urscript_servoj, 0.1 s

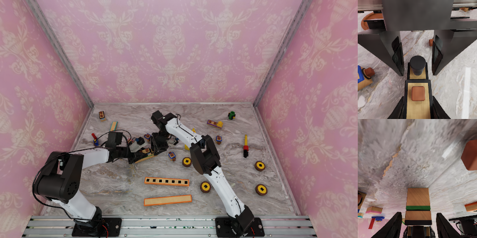R joints 39 146 133 -69 -29 109, 355 87 46, -20 45 -87, -92 -38 2, 49. L joints -9 97 43 -1 44 45, 336 136 51, 30 -75 -59, -93 -37 0, 31. Camera -114 -57 872, 64 1 -77, 0 -100 -1
servoj([0.6869, 2.5459, 2.3253, -1.1990, -0.4985, 1.9072]) # right
rq_move(120) # right
servoj([-0.1559, 1.6950, 0.7571, -0.0222, 0.7621, 0.7855]) # left
rq_move(170) # left

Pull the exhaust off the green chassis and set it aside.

servoj([0.6861, 2.5077, 2.2925, -1.1723, -0.5078, 1.9158]) # right
rq_move(116) # right
servoj([-0.1557, 1.6958, 0.7560, -0.0291, 0.7564, 0.7855]) # left
rq_move(206) # left
